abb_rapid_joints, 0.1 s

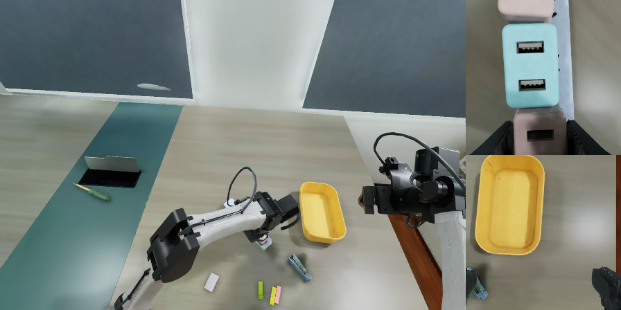R joints -12 76 99 -83 -5 -12, 277 -353 314, 50 -2 -87, 2 -100 3, 81. L joints -57 124 107 -68 -19 -96, 284 -32 88, 32 10 -94, 61 -78 12, 27. Camera -80 39 838, 69 2 -73, 7 -100 3
T_ROB_R: MoveAbsJ [-11.9,76.2,99.1,-82.9,-4.8,-12.4], vmax, fine, tool0;
T_ROB_R: g_MoveTo 81.2;
T_ROB_L: MoveAbsJ [-57.3,124.0,107.2,-67.7,-19.1,-96.1], vmax, fine, tool0;
T_ROB_L: g_MoveTo 26.6;

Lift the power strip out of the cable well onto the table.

T_ROB_L: MoveAbsJ [-57.9,126.4,108.3,-69.9,-21.6,-96.5], vmax, fine, tool0;
T_ROB_L: g_MoveTo 0.0;
